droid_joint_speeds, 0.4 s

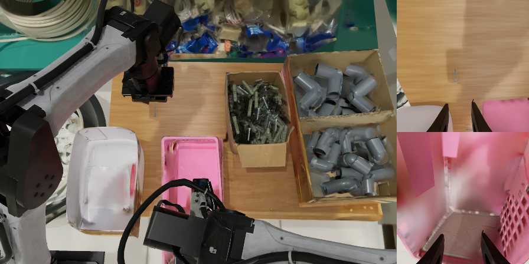R joints 77 97 64 -49 -3 73, 66 10 73, -2 15 -99, 7 -99 -15, 42. L joints -27 124 104 -68 1 -27, 376 110 78, 2 -3 -100, -1 -100 3, 25. Camera 59 4 729, 35 1 -94, 2 -100 0

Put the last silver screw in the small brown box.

[0.00, 0.00, 0.00, 0.00, 0.00, 0.00, 0.54, 0.01, 0.06, -0.16, 0.21, 0.00, -0.01, 0.72]
